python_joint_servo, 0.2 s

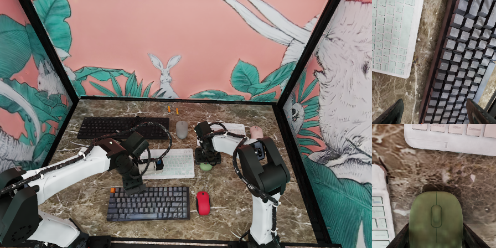R joints 27 113 71 -36 4 21, 359 -139 17, 21 3 -98, 8 -100 -1, 60. L joints -41 83 58 -55 6 34, 210 123 107, 6 -19 -98, -95 -32 1, 81. Camera -126 -44 869, 63 0 -77, 3 -100 2
right.servo_j([0.471, 1.965, 1.242, -0.633, 0.070, 0.369])
right.gripper.move(0.060)
left.servo_j([-0.711, 1.454, 1.011, -0.960, 0.111, 0.587])
left.gripper.move(0.081)

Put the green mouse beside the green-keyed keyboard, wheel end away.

right.gripper.move(0.082)
